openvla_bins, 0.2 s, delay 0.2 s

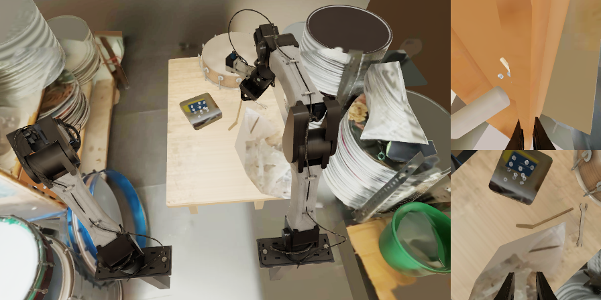R 67 -174 875, -32 30 90, 59 -68 44, 23. L -599 98 970, -57 61 55, 82 45 35, 11. Camera 833, -1 -54 -84

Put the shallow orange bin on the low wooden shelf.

128 128 128 128 128 128 67 128 128 128 128 127 128 62
